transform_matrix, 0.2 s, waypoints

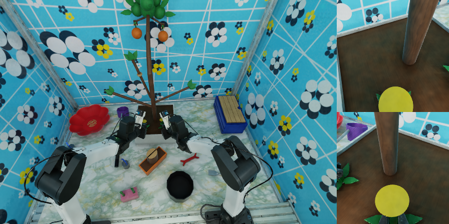R 448 -50 126, 76 44 -48, 50 -87 1, 10. L 461 59 125, 77 -41 -50, -47 -88 0, 9. Camera -65 -43 839, 65 -4 -76, -7 -100 -1
right matrix: 0.416 0.499 0.760 0.448 0.245 -0.866 0.435 -0.050 0.876 0.005 -0.483 0.126; gripper: 0.010
left matrix: 0.437 -0.470 0.767 0.461 -0.236 -0.883 -0.406 0.059 0.868 -0.003 -0.497 0.125; gripper: 0.009

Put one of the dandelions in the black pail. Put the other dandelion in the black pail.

right matrix: 0.476 0.630 0.614 0.380 0.428 -0.776 0.464 -0.061 0.769 0.042 -0.638 0.189; gripper: 0.000
left matrix: 0.452 -0.628 0.633 0.391 -0.408 -0.777 -0.480 0.063 0.793 -0.041 -0.608 0.185; gripper: 0.001
